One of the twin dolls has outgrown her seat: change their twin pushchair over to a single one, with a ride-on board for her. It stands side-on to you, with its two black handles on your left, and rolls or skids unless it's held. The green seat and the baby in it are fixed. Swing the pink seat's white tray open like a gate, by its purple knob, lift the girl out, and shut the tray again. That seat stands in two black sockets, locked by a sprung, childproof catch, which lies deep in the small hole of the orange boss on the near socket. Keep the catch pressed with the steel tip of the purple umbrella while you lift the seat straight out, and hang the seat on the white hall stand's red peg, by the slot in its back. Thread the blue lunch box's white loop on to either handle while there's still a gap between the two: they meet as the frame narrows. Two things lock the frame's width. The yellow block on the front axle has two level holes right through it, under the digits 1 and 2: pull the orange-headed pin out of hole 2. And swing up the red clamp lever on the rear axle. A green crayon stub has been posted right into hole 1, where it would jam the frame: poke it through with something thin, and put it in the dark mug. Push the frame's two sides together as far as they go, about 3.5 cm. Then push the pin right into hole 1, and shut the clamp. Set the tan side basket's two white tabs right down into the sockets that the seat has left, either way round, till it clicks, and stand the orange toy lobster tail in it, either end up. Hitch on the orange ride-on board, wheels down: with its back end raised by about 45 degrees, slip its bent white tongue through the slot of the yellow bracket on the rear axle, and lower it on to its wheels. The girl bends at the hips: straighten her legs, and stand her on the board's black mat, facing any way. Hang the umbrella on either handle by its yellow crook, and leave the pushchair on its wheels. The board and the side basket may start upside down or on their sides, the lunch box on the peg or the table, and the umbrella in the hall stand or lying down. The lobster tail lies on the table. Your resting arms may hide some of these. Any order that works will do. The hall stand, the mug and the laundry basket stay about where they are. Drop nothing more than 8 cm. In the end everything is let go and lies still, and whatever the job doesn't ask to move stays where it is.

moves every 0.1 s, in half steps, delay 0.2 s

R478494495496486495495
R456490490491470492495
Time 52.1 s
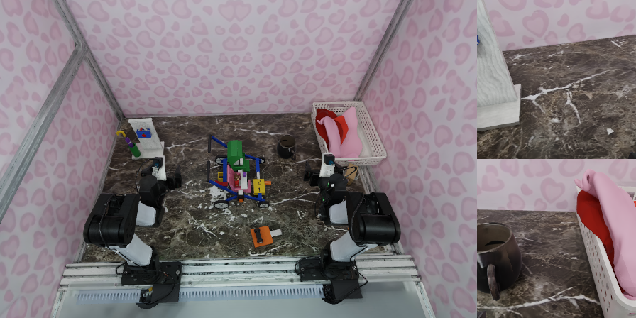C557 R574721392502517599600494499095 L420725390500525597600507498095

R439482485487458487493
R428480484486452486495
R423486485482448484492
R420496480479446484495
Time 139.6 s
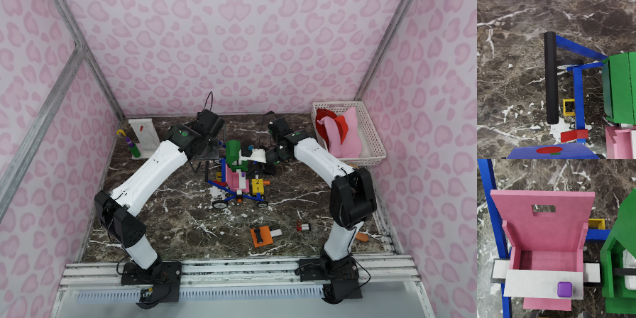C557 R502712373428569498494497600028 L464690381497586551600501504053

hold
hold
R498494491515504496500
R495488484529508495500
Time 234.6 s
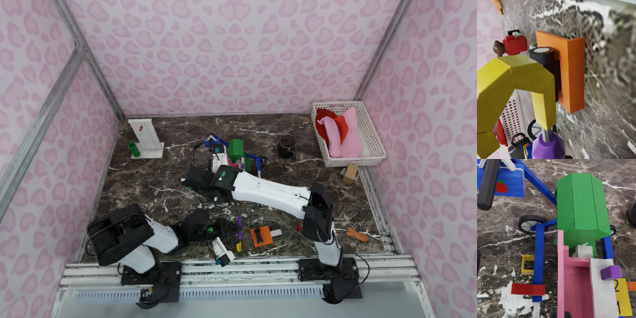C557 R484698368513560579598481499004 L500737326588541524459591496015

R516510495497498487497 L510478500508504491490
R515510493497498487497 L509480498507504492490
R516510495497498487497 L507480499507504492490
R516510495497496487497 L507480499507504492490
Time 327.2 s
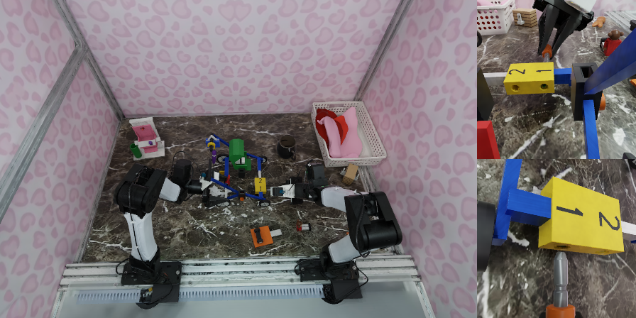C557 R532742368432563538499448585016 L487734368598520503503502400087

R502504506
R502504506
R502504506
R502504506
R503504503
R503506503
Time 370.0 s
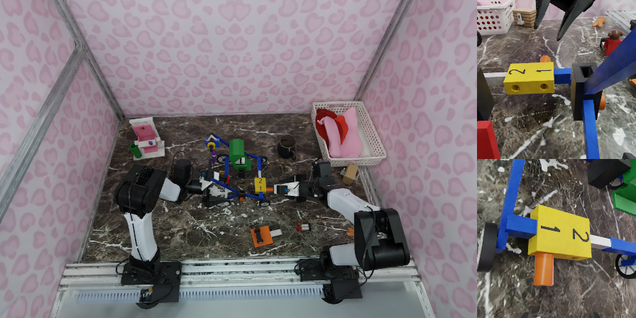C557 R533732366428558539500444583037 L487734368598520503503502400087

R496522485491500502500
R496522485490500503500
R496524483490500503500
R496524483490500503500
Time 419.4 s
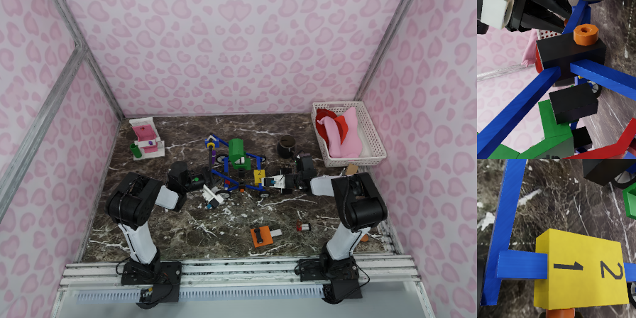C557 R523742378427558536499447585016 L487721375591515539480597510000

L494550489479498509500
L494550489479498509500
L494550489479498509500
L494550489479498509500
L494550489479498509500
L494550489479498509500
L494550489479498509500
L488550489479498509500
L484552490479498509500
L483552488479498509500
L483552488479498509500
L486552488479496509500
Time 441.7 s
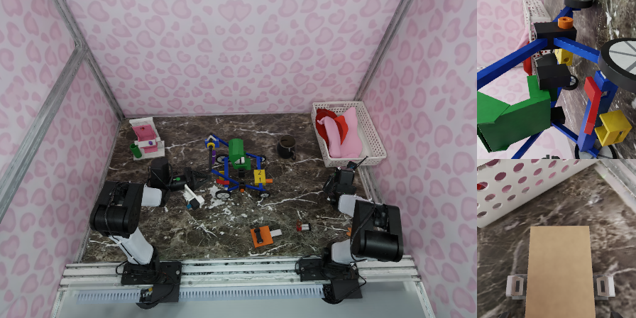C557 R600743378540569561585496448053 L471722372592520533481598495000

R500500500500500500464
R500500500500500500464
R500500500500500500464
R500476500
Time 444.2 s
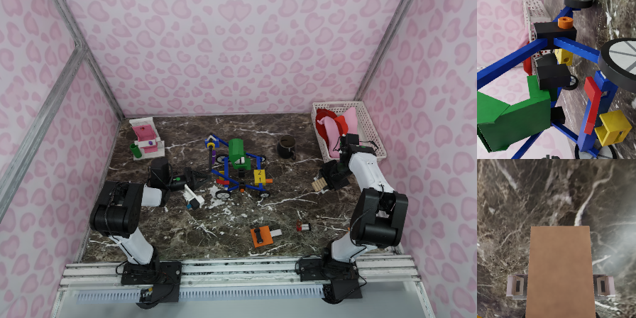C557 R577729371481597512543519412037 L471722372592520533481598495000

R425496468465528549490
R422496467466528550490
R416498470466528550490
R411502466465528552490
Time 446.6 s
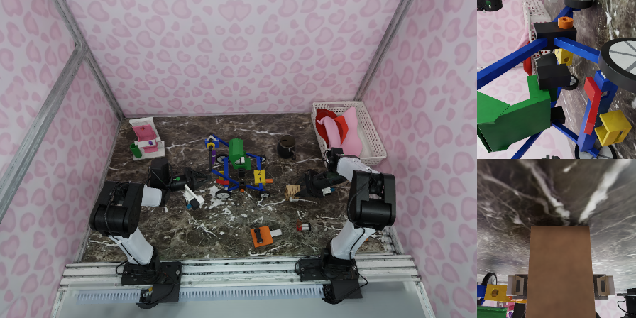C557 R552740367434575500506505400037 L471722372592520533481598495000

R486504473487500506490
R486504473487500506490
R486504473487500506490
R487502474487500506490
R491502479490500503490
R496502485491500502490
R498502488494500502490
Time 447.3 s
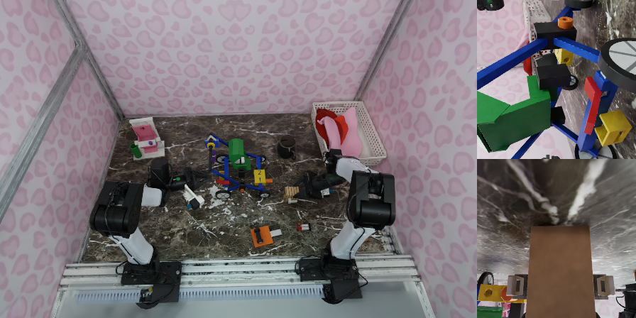C557 R550740365432574498506502400037 L471722372592520533481598495000

R500500490
R500500490
R500500490
R500500490
R498500491
R499500493
R501500494
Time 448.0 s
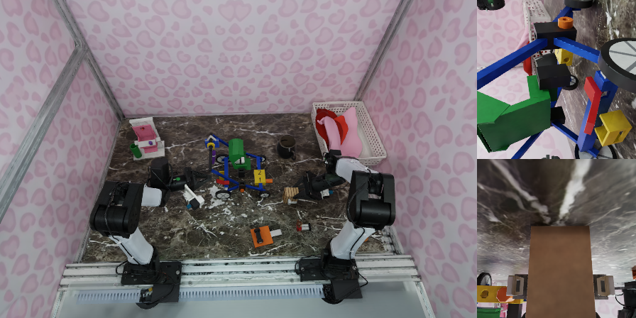C557 R550740364432573497506501400037 L471722372592520533481598495000

R501500494
R499500496
R499500496
R499500496
R499500496497500500516
R499500496497500500516
R499500496497500500515
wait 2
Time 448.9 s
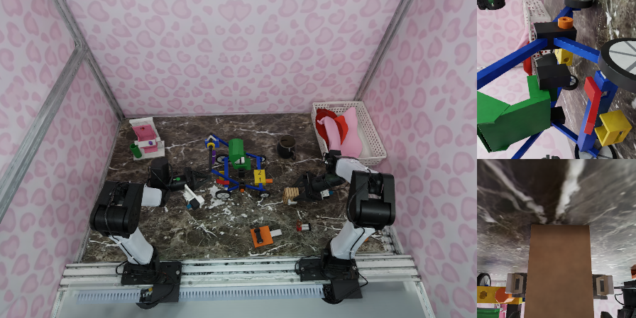C557 R550741364432573496506500400051 L471722372592520533481598495000

hold
R516486497
R531470501
R541460503
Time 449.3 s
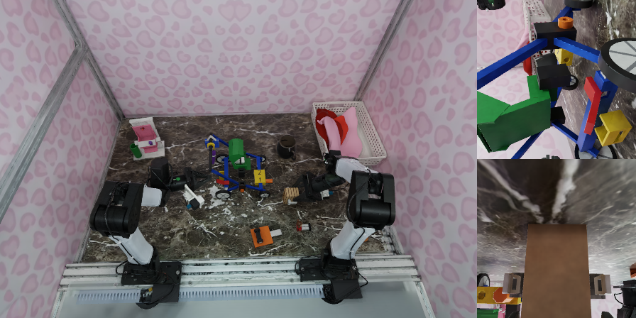C557 R550740363432573495506499400052 L471722372592520533481598495000

R545454508
R537460504
R530468499
R524476498503496497500
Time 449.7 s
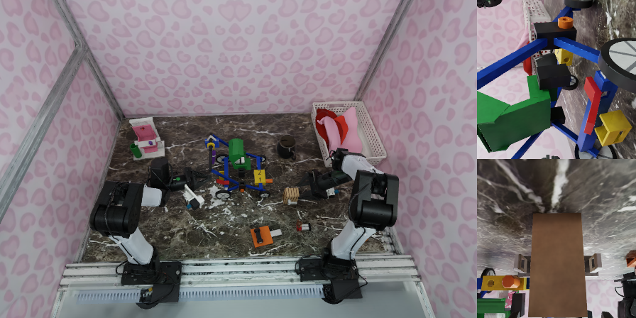C557 R555736363431572496504498400052 L471722372592520533481598495000

R520482499503496497500
R516488500505496496500
R514492504505496496500
R512494506506498495500
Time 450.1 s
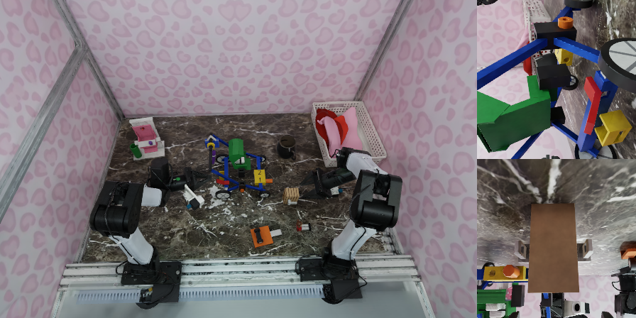C557 R557733363430571494505497400052 L471722372592520533481598495000

R513494507506498495500
R512494508506498495500
R512494508506498495500
R512494508506498495500
R512496508506498495500
R512496508506498495500
R512496508503500495500
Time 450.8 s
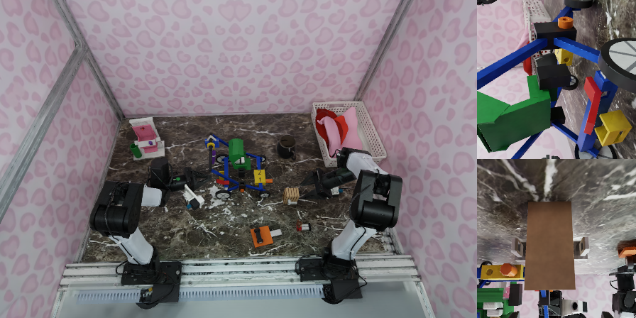C557 R557732362430571494506497400052 L471722372592520533481598495000

R511496507
R511496507
R509498505
R509498505
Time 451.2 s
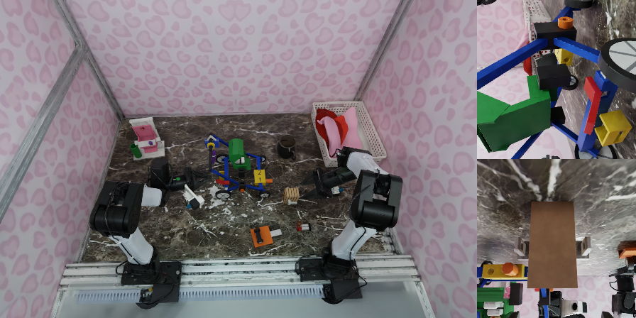C557 R557732363431572494506498400052 L471722372592520533481598495000

R508498504
R508498504
R507498505
R505498503
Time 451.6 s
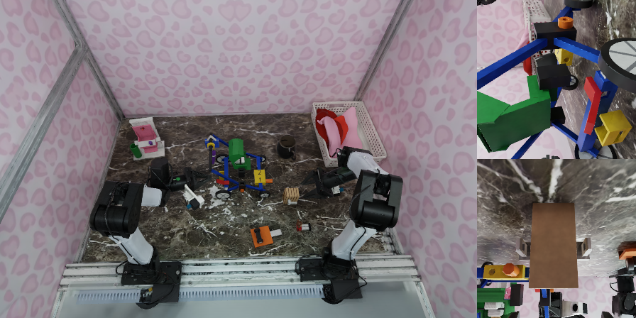C557 R558732363431572494506497400052 L471722372592520533481598495000

R505498503
R505498503
R505498503
R505498503
R505498503
R505498503
R503498503
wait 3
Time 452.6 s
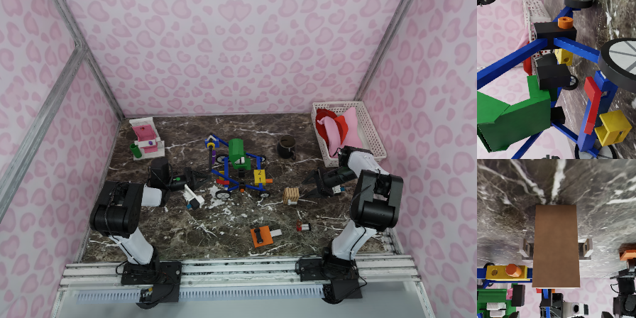C557 R559732363432573495505498400052 L471722372592520533481598495000

R506498485509484495506
R511496468517470492506
R511494460522458490507
R512490457526454487500
R507492464525450490505
R502494470524446491500
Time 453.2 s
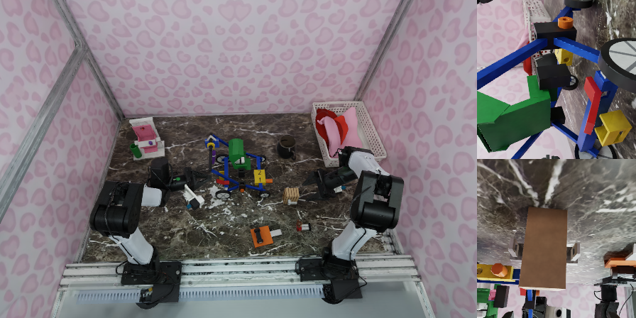C557 R560732360435576491518504402060 L471722372592520533481598495000

R496496480521444494500
R492496486521442494500
R490500488518442493500
R490504488516442495500
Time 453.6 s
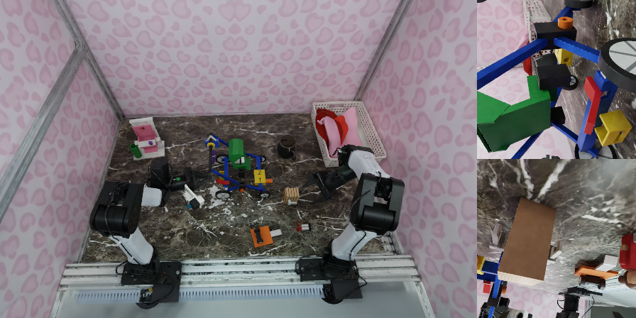C557 R560730358442580485542514410064 L471722372592520533481598495000

R491504489515444496500
R492504491515444496500
R494504489515444496500
R493504488513442494500
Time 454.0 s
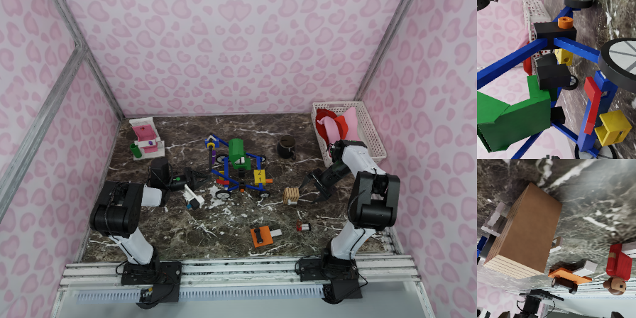C557 R558729358450584478565520427064 L471722372592520533481598495000

R491504489513442494500
R492504491516444495500
R494504492516444495500
R497504493516444495500
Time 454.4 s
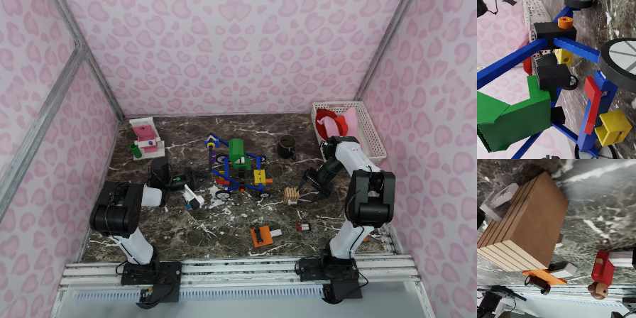C557 R556729357460587472585523452064 L471722372592520533481598495000

R493502495516444495500
R493502495516444495500
R493502495516444495500
R495502497516444495500
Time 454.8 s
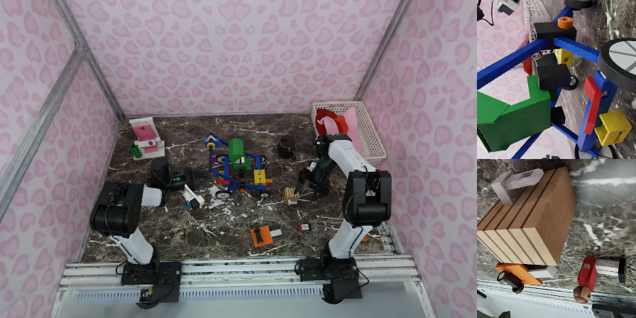C557 R554729357469591471594524475064 L471722372592520533481598495000

R496500498516444495500
R496498498516444495500
R494498499518444493500
R494498499519444495500
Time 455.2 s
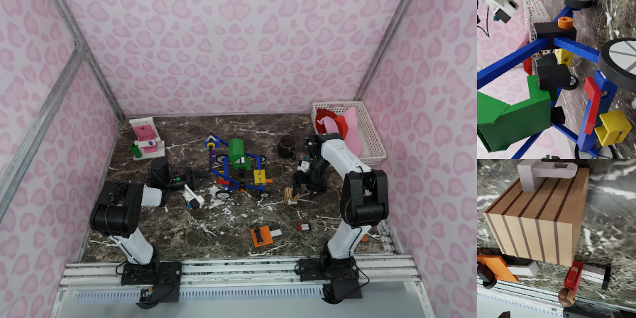C557 R552729356480593470598522503064 L471722372592520533481598495000

R494496502520444496500
R494494505522444498500
R492492509523444497500
R490494510522442495500
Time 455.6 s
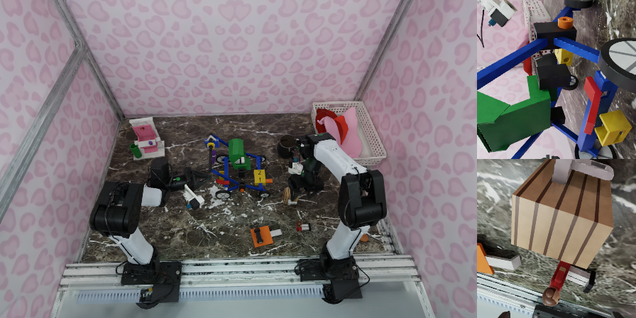C557 R550729354492596472593518533064 L471722372592520533481598495000

R488494514520442496500
R488494517520442496500
R486490521520444496500
R485490523519442498500
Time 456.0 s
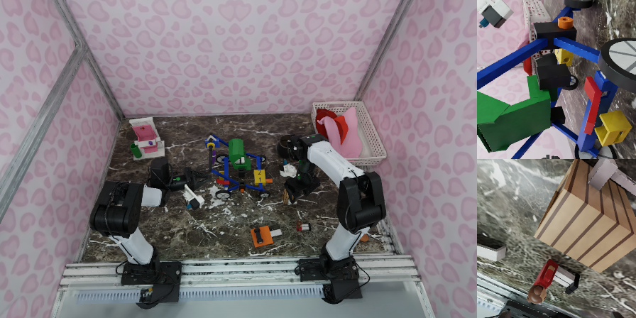C557 R549728354500597477582513556064 L471722372592520533481598495000

R482488525517442496500
R481488528516442497500
R480490529513442494500
R480492526511442494500
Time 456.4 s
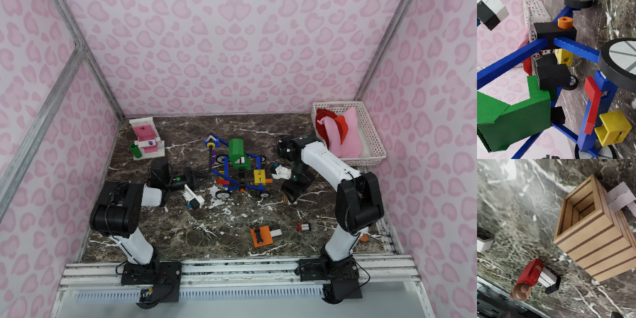C557 R546727355509598485561507579064 L471722372592520533481598495000

R480496526508442491500
R479498525505442491500
R479498525504442489500
R480496523504442489500
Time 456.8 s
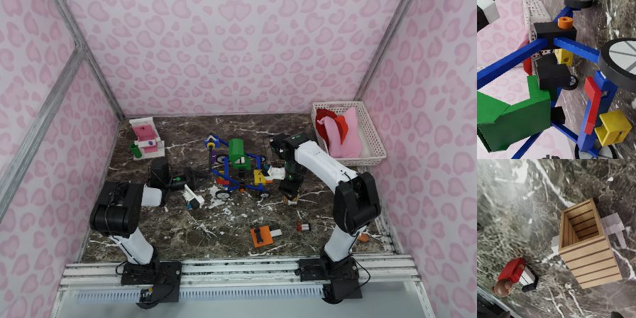C557 R542725358515599493536501593064 L471722372592520533481598495000

R482498522504444489500
R485498520501448489500
R491508518501460492500
R497516513501474494500
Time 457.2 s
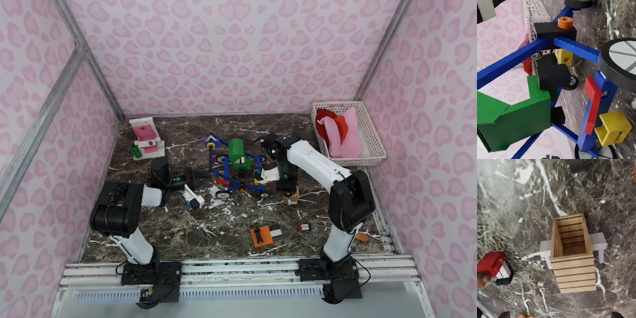C557 R539724361520598499513498599064 L471722372592520533481598495000

R499522508502482496500
R498528507502486496500
R500532503500490497500
R500530503500494497500
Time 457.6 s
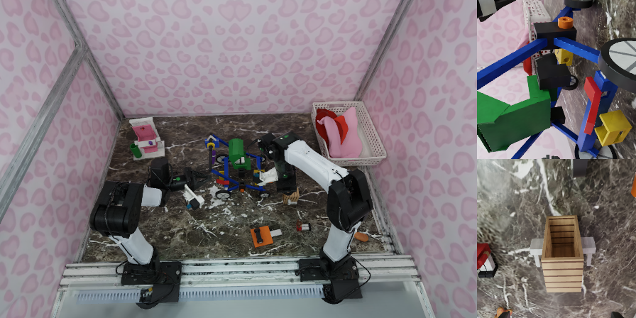C557 R539725362522597502500498600064 L471722372592520533481598495000

R498526501
R497520503
R497518500
R497518500
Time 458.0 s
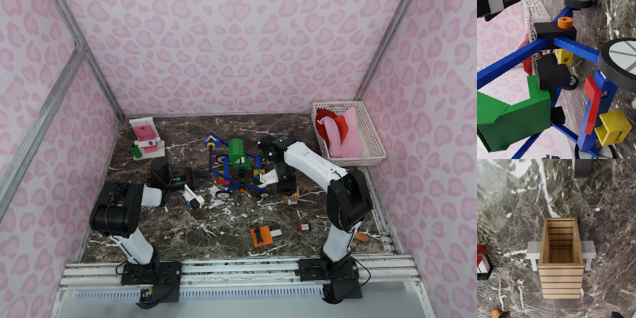C557 R540726362523597503498497600064 L471722372592520533481598495000

R497518500
R499518498
R499518498
R499518498
R499516498
R499516498
R499516498
R499516498
R499516498
R499514498
R497510500
R497504500
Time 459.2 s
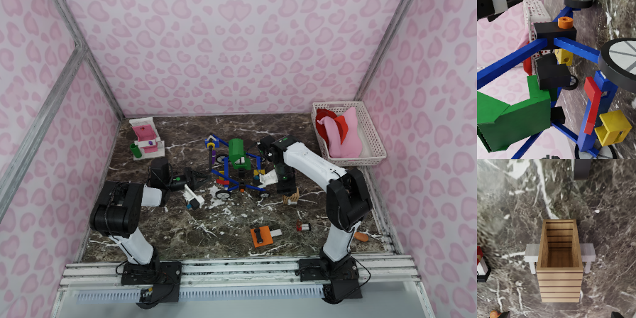C557 R540728362523597503498498600064 L471722372592520533481598495000

hold
hold
hold
R499514498
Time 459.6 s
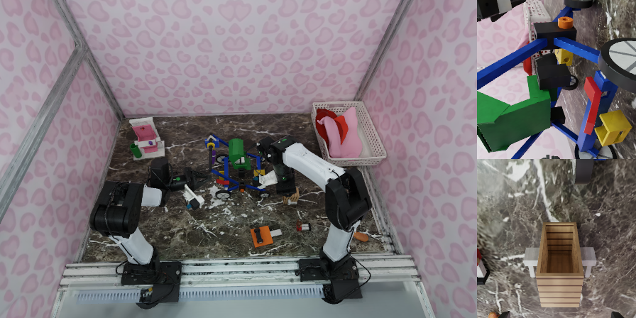C557 R539728362523597503497497600064 L471722372592520533481598495000

R500528500
R501536502
R501538504
R501532507
R503528507
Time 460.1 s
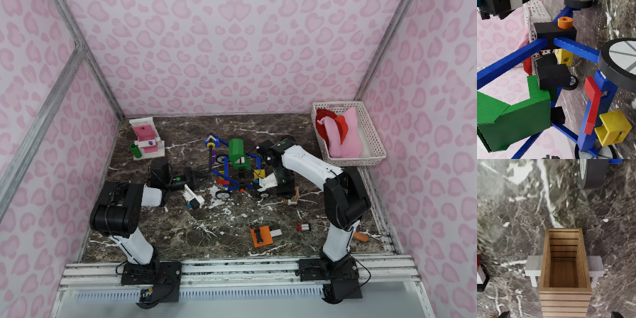C557 R540733361524597502497499600064 L471722372592520533481598495000

R502520509
R503516507
R503516507
R505514506
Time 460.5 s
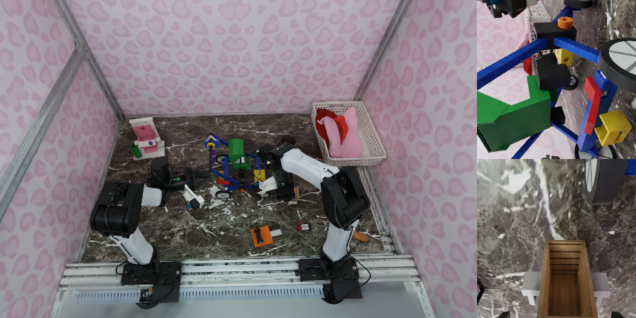C557 R540737361524597503496498600064 L471722372592520533481598495000

R507514505
R507514505
R507512505
R507508505
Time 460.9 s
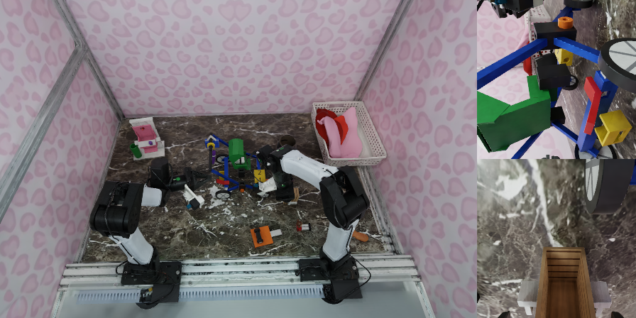C557 R540739361524597503495498600064 L471722372592520533481598495000

R505504506
R507502505
R507502505
R507502502
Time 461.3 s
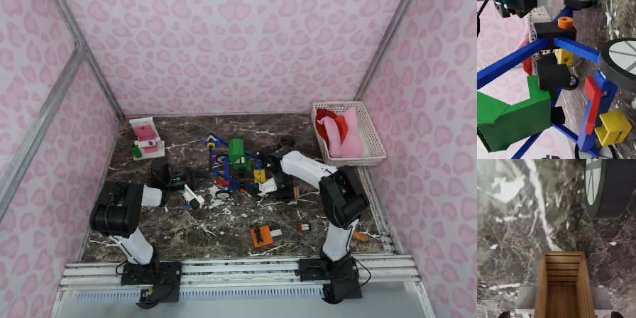C557 R540740362523597504495497600064 L471722372592520533481598495000

R507502502
R507500502
R505500503
R505500503
R505500503
R505500503
R505500503
R504500502
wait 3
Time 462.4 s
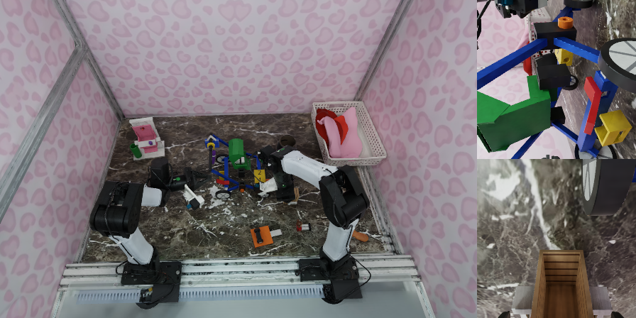C557 R541741362523597503496497600064 L471722372592520533481598495000

R500498500500500500460
R501500502500500500460
R501498502500500500460
R500498500500500500464
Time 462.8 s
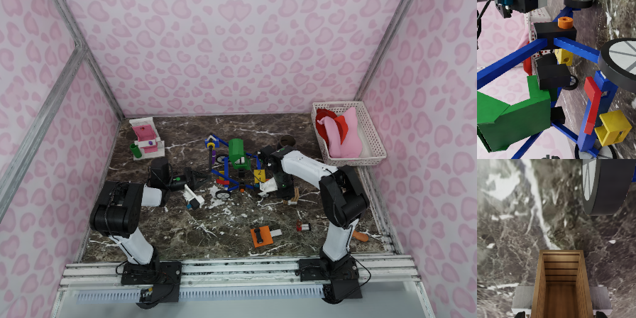C557 R541741362523597503496497600041 L471722372592520533481598495000

R500500500500500500464
R500500500500500500464
R500476500
R500452500
R488424504500500513490
R476404509502500524490
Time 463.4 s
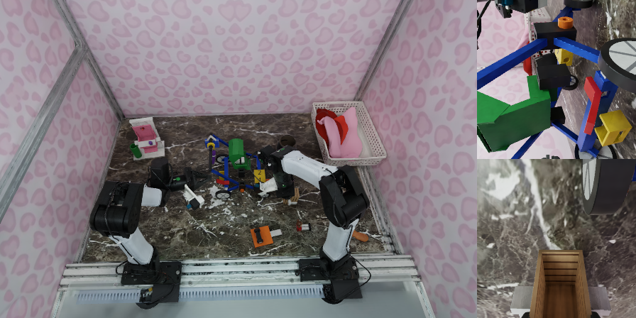C557 R541740362524597503496498600037 L471722372592520533481598495000

R465404508500498538490
R454412504498498548490
R449426500497496554490
R444434501496496559490
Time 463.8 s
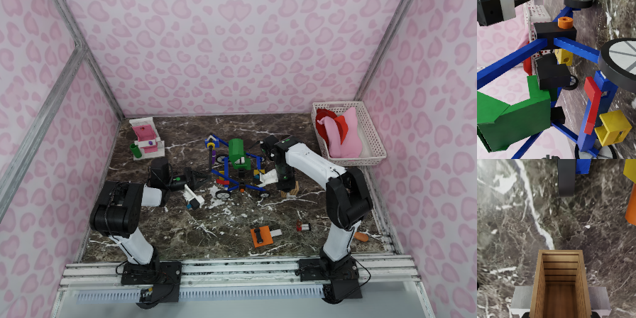C557 R538730365514599504497496600037 L471722372592520533481598495000

R441438504498496561490
R437436507500496564490
R434436510504494566490
R433436513506494567490
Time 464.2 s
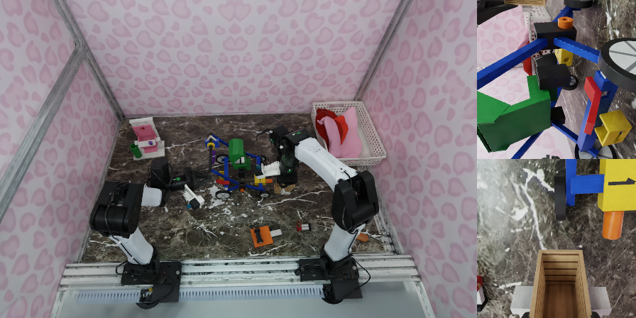C557 R532723366488599500499500600037 L471722372592520533481598495000

R433438516507494569490
R434442514507496569490
R434444514507496569490
R436446510505494570490
